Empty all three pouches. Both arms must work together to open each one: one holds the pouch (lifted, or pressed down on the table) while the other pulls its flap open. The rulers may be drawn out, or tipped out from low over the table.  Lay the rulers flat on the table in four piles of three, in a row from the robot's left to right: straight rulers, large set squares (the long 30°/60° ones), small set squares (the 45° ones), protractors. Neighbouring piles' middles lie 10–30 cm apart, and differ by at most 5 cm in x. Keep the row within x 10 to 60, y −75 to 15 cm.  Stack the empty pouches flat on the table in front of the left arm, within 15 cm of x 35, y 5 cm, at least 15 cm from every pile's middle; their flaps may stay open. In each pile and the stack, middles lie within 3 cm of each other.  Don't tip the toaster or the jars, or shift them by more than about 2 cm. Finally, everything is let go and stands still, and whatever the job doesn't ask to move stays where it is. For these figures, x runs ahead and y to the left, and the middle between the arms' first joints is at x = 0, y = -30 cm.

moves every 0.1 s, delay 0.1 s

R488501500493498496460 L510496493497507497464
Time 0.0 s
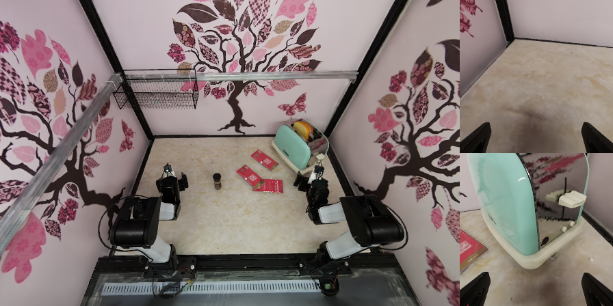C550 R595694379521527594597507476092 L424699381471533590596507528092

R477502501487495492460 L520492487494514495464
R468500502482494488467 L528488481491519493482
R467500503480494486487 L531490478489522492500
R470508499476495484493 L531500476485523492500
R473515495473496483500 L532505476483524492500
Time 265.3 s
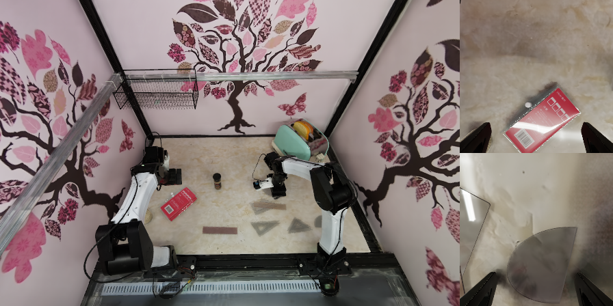C550 R551722369501600503493497600078 L428684366495588547600501509092

R500505499498498500495
R500505499498498500495
R500504499499498500492
R500504500499499500492
R500504501500500500492
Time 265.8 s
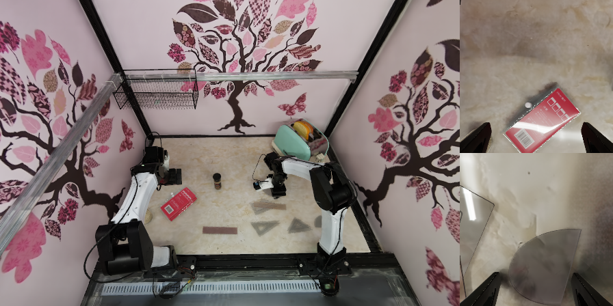C550 R551722368501600502491498600070 L428684366495588547600501509092

R500504501500500500492
R500504501500500500492
R500504501500500500492
R500504501500500500492
R500504501500501500492
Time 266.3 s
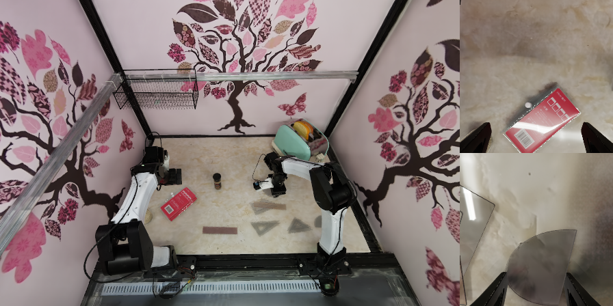C550 R551722369500600502491498600056 L428684366495588547600501509092

R500504500500501500492
R500504500500501500495
R500504501500501500495
R501495500500501500506
R500487500
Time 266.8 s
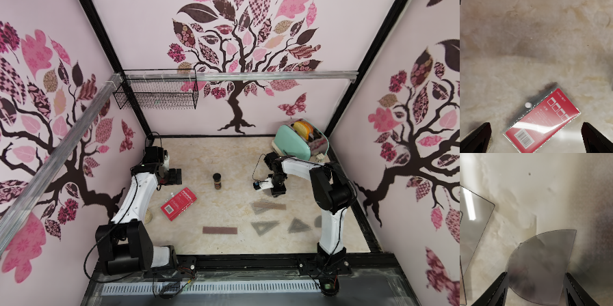C550 R551722369500600502491498600055 L428684366495588547600501509092

R500478500
R500470500
R500471501
R500475500
R500479499
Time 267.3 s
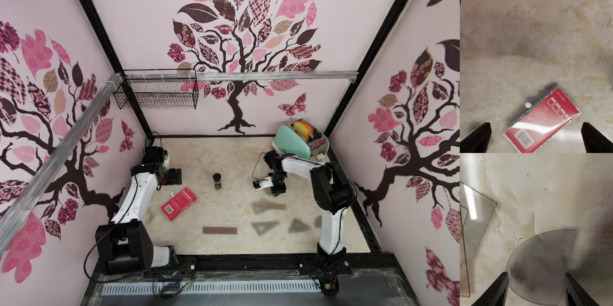C550 R551720369501600501491499600055 L428684366495588547600501509092

R500480499
R500480500
R500480501
R499481502
R499484502
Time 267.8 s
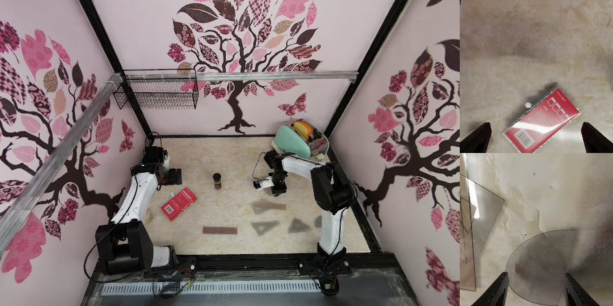C550 R551718368501600500491500600055 L428684366495588547600501509092

R499490501
R500497500
hold
R500502500
R500502501
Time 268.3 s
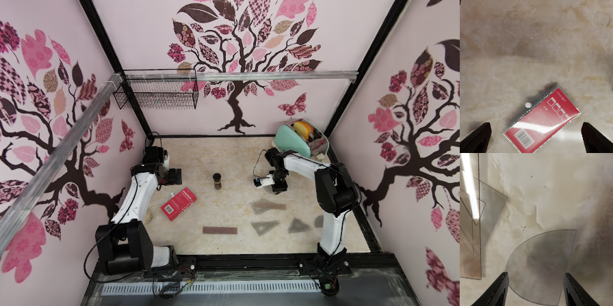C550 R551715369500600502491498600055 L428684366495588547600501509092

R500502501
R500502501
R500502501
R500502501
R500502501
R500502501
R499502501500523500500
R499502501500546500500
R500502501500565500500
R500502501500575500500
R500502501499580500500
R500502501499583500500
